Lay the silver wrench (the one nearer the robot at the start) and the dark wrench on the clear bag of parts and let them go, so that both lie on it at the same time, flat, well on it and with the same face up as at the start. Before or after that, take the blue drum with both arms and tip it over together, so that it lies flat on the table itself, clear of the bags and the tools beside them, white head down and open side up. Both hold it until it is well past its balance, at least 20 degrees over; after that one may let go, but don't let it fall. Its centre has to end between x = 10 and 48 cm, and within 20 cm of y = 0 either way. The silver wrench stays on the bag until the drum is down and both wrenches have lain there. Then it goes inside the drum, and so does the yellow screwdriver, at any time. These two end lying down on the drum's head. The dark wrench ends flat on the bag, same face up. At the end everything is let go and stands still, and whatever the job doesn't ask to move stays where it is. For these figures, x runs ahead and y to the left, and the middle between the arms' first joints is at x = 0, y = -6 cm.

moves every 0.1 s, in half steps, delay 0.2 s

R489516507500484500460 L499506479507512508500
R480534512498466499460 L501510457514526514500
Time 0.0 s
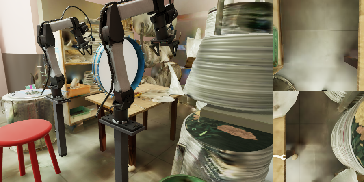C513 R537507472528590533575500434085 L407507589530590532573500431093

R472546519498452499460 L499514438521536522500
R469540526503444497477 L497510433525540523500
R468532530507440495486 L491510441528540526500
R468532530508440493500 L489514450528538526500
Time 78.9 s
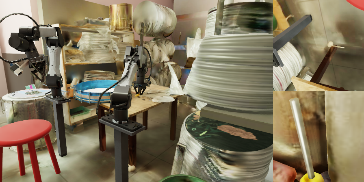C513 R503579554492599511572513432033 L382534466542588479450542576093

R497508500
R497508500
R497508500
R497508500
R497508500
R498508499
R498508499
R497508500
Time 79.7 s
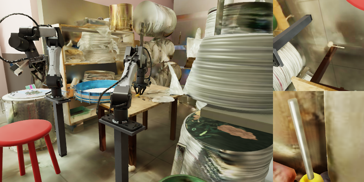C513 R503579554493599511572513432033 L382534466542588479450542576093

R498508499497500497467
R498508499497500497467
R497508500498500499485
R496508499498500499485
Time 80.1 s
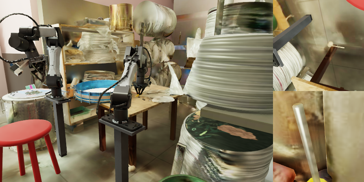C513 R504579554493599510572512431015 L382534466542588479450542576093

R496508499498500499485
R496508499
R497508500
R495460496505500497490
R495412493511500496490
R493366489518500494490
R493322492526500493490
R495346496523500493490
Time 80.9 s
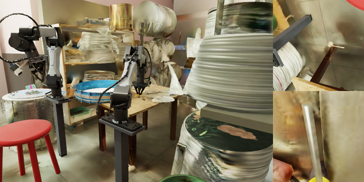C513 R503576553494599511572512431015 L382534466542588479450542576093

R475358490521498496490
R453376482515496497490
R427406479508494499490
R410420481508492499490
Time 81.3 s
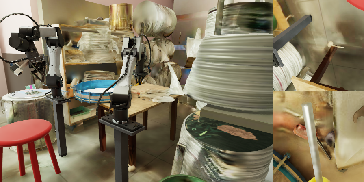C513 R499555553496597522573518434015 L382534466542588479450542576093

R406442480504492501490
R434462480
R438470481500498500490
R437468480503498500490
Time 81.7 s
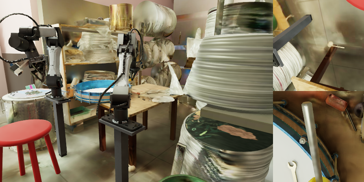C513 R486550552494597522576519438015 L382534466542588479450542576093

R424462479503496500490
R433458484506496499490
R432456489507496501490
R433458487506498499490
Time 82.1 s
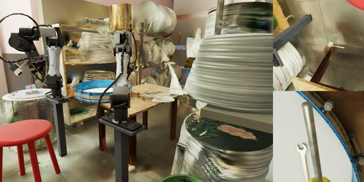C513 R474551550493598519579517441015 L382534466542588479450542576093

R426458484504496501490
R437458485504496501490
R435460488506496502490
R435464491506498502490
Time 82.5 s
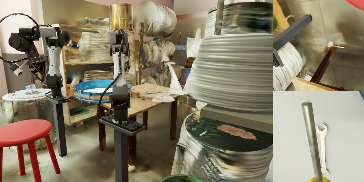C513 R462551547492598517581516443015 L382534466542588479450542576093

R424470489504496501490
R437472492504496501490
R451504494500498500490
R468542495496502499490
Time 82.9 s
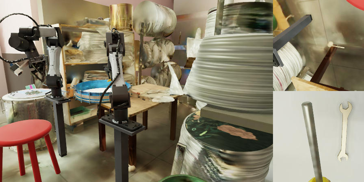C513 R450549546490598518583518447015 L382534466542588479450542576093

R473562496493502497490
R480582499491502495490
R482584503493500497490
R491578505
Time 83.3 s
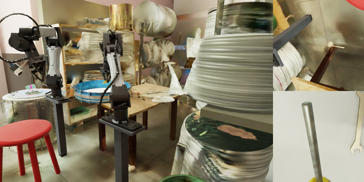C513 R446556544491599514583515446015 L382534466542588479450542576093

R498552509
R498542512501502498490
R497534513
R498538509500500497490
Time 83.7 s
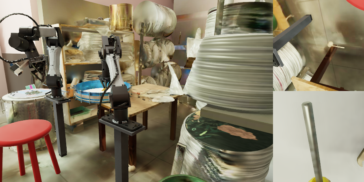C513 R445567543492599510583512446015 L382534466542588479450542576093

R499538502
R499532502
R499526502498500499490
R497522503
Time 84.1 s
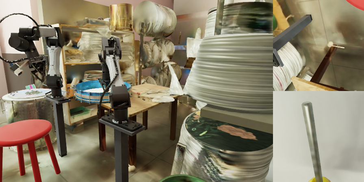C513 R445572544492599509583512445015 L382534466542588479450542576093

R497522500
R497522500498500499490
R498520499
R498516499
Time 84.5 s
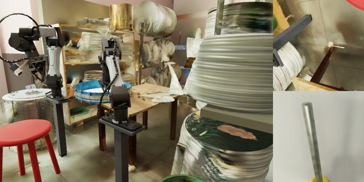C513 R445575544492599509583511445015 L382534466542588479450542576093

R498510499
R498506499
R497504497
R497504497
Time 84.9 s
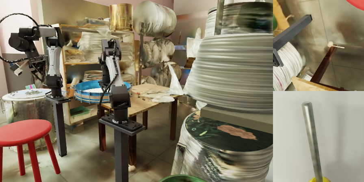C513 R445576545492599509583511445015 L382534466542588479450542576093

R498504496
R500504497
R500504497
R500504497
R500504497
R500504497
R500504497
R500504497
R500504497
R500504497
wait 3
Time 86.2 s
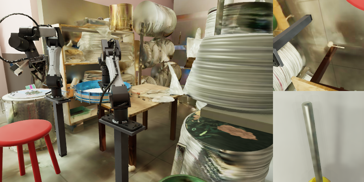C513 R444577544493599509583511445015 L382534466542588479450542576093

hold
R500488503500500500519
R500476503500500500519
R500452503500500500517
R500432503
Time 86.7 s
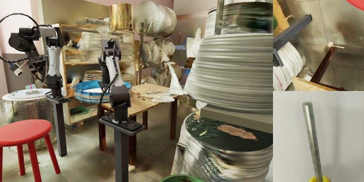C513 R444576544493599509583511445032 L382534466542588479450542576093

R503402497
R509384486500500497500
R517378475509502486500
R526380465516504474500
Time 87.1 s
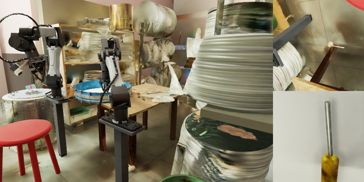C513 R444564546493599512583512445033 L382534466542588479450542576093

R531378456522504466500
R537364458531504466500
R534390474526504475500
R530426488518506484500
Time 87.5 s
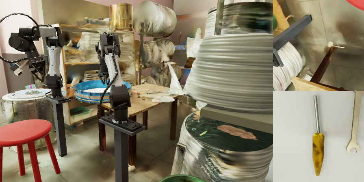C513 R446553541506598517584504446033 L382534466542588479450542576093

R523458498510506490500
R517476495507504495500
R512476494
R509476495
